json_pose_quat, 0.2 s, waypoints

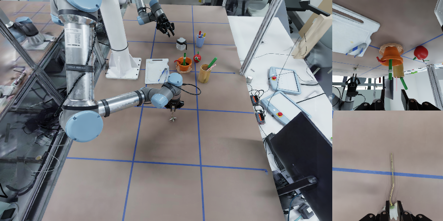R 420 -467 80, -1 10 -100, 100 5 0, 19. L 383 176 218, 51 -75 -43, 83 56 0, 37. Camera 410 -1123 1006, -3 57 -82, 100 5 0
{"right": {"position": [0.420, -0.467, 0.080], "rotation": [0.037, -0.689, -0.723, -0.033], "gripper": 0.019}, "left": {"position": [0.383, 0.176, 0.218], "rotation": [0.474, 0.396, 0.746, -0.250], "gripper": 0.037}}

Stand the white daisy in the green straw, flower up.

{"right": {"position": [0.419, -0.469, 0.077], "rotation": [0.041, -0.688, -0.723, -0.034], "gripper": 0.024}, "left": {"position": [0.382, 0.175, 0.219], "rotation": [0.475, 0.396, 0.745, -0.251], "gripper": 0.036}}
